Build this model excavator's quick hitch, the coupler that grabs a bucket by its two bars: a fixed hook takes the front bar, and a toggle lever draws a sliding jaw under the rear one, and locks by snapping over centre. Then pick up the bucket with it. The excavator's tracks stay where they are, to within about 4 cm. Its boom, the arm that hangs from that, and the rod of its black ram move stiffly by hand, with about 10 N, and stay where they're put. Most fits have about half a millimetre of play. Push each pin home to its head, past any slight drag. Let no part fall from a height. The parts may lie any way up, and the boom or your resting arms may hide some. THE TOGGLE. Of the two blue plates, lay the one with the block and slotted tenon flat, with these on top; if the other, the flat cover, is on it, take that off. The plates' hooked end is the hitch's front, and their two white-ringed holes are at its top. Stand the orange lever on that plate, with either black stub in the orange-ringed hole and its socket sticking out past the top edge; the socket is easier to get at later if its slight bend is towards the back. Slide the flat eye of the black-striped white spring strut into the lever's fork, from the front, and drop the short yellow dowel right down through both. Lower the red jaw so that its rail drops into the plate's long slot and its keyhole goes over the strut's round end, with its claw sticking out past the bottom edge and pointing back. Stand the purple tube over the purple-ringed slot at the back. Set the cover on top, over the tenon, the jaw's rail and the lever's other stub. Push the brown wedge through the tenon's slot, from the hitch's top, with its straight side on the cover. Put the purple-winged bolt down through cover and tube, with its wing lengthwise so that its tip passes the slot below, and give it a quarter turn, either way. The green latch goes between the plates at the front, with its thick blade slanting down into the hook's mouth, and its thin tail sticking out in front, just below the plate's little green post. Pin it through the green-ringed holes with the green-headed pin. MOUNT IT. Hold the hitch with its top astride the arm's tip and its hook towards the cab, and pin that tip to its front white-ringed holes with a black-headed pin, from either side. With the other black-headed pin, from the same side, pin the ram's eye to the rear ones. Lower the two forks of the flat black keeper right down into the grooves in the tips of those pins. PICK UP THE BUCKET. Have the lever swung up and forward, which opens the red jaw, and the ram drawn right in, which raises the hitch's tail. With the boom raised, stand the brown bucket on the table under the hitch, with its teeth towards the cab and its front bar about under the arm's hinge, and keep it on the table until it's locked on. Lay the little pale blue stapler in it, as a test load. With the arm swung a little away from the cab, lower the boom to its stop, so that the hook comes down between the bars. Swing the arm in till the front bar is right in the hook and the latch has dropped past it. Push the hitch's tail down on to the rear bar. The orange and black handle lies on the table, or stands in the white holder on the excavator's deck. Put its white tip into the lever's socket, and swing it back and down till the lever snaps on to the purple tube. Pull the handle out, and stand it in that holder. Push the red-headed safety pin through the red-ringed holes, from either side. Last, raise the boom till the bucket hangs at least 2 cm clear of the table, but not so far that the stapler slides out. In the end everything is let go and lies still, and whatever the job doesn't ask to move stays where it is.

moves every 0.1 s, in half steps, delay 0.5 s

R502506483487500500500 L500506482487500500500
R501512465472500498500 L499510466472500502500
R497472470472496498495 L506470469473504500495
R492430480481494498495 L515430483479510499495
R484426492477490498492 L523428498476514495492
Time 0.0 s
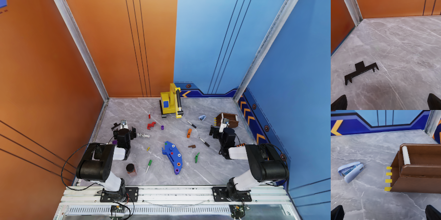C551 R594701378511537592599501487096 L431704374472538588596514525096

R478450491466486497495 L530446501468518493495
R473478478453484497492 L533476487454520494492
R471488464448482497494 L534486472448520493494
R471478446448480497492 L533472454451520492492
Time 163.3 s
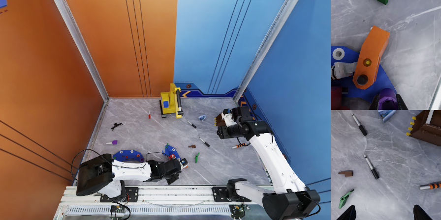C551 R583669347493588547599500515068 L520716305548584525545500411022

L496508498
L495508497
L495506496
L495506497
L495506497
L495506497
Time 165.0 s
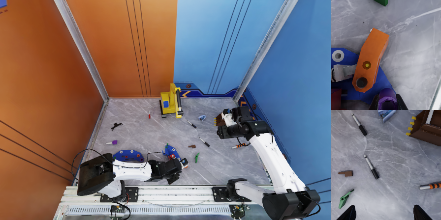C551 R583669347493588547599500515068 L520716305549584525545500411022

L494492499
L496492498
L502492501
L505492503
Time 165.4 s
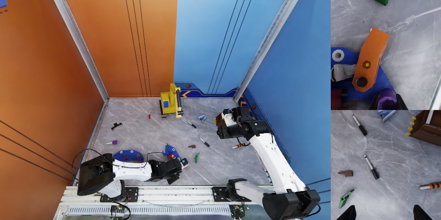C551 R583669347493588547599500515068 L520716305548584525545500411022

L507492503
L507492503
L508492502
L507492503
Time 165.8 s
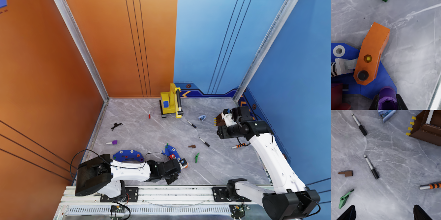C551 R583669347493588547599500515068 L519716305548584525545501411022

L507492503
L507492503
L505494503
L505494503
L505496503
L505496503
L504498502
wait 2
L504500502
L505500503
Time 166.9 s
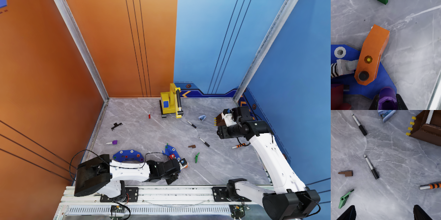C551 R583669347493588547599500515068 L519715305549583525545501411022

L505500503
L505500503
L506500501
L506500501
L506500501
L506498501
L506496501
L504496500
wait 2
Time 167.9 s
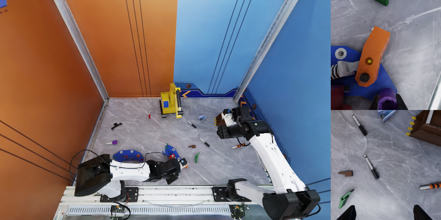C551 R583669347493588547599500515068 L519716305549583525545501411022

hold
L496502498
L495502497
L496500498
